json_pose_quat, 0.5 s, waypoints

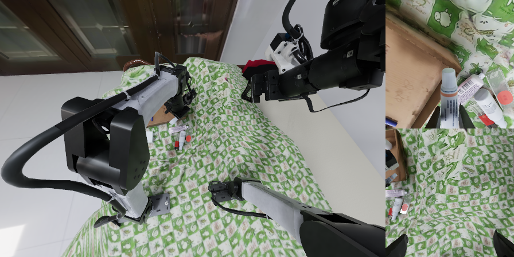R 278 -233 326, 46 1 -89, 0 -100 -1, 92. L 371 10 92, 6 -7 -100, -78 -63 -1, 18. Camera 89 17 568, 39 -13 -91, -15 -99 7
{"right": {"position": [0.278, -0.233, 0.326], "rotation": [0.005, -0.972, -0.001, -0.236], "gripper": 0.092}, "left": {"position": [0.371, 0.010, 0.092], "rotation": [0.016, 0.902, -0.429, 0.042], "gripper": 0.018}}

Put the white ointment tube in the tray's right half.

{"right": {"rotation": [0.005, -0.972, -0.001, -0.237]}, "left": {"position": [0.415, 0.046, 0.081], "rotation": [0.019, 0.778, -0.625, 0.058], "gripper": 0.012}}
